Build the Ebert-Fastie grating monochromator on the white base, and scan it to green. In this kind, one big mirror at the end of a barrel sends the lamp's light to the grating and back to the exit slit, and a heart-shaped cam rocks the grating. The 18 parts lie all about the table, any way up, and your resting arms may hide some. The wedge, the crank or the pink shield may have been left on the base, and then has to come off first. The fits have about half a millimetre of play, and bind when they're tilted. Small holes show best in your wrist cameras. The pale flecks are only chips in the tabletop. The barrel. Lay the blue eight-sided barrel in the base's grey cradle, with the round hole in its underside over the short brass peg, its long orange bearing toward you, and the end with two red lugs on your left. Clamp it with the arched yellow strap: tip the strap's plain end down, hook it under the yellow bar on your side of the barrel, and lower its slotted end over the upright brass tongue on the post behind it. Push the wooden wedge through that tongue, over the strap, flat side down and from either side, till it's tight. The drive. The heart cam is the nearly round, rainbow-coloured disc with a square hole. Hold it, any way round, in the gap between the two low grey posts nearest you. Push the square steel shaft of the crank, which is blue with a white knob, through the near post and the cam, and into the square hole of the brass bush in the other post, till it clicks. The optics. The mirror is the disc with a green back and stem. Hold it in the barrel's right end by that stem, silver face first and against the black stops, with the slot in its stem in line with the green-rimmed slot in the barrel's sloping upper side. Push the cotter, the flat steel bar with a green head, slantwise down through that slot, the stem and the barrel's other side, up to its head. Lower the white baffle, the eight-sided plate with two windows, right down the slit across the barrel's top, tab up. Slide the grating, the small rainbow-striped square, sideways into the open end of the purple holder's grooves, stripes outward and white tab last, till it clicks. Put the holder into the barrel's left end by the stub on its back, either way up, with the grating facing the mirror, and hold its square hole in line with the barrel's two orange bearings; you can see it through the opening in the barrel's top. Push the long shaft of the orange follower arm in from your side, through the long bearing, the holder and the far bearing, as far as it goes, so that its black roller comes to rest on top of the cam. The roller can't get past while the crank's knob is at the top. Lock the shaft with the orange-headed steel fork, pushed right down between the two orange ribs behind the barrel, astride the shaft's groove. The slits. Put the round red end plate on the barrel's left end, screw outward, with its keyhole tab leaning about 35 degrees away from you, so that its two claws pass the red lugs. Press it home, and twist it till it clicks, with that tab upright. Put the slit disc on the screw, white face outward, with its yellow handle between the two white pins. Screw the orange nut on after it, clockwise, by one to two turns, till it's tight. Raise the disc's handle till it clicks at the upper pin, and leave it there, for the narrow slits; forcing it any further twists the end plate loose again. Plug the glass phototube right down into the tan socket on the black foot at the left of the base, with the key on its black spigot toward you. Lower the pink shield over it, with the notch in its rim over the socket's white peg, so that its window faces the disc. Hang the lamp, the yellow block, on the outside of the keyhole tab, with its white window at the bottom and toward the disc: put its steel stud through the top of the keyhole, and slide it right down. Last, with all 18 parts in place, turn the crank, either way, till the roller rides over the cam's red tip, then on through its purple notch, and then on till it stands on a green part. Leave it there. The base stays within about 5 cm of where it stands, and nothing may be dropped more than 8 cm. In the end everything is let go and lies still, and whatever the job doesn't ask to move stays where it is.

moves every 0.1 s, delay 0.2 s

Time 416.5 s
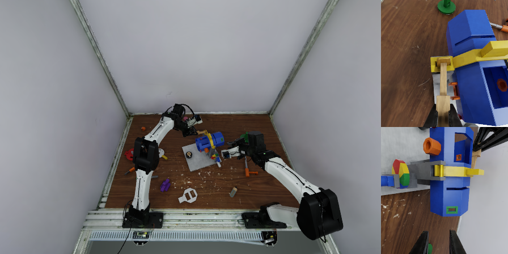C550 R553687369449559563481421559026 L507693396572569509520492402013

L502501501
L502501501
L502501501
L502501501
L501501501
L502501501
L502501501
L502501501
L501501501
L501501501
L502501501
L501501501501499500490
L499501500500500500490
L498501499499501499490
L497501498497502499490
L497500498
L499500497498501499490
L500500497499500500490
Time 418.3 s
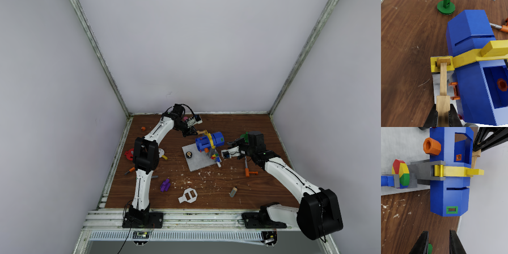C550 R553687369449559563481421559026 L507694396572569508519491402013

L500501498
L500501499500499500490
hold
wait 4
L497499498501498501490
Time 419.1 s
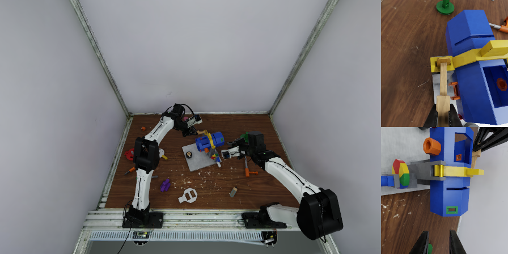C550 R553687369449559563481421559026 L507694396572569507518491402013

L494498496
L492497495502498501490
L489495494502498502490
L489494494501498502490
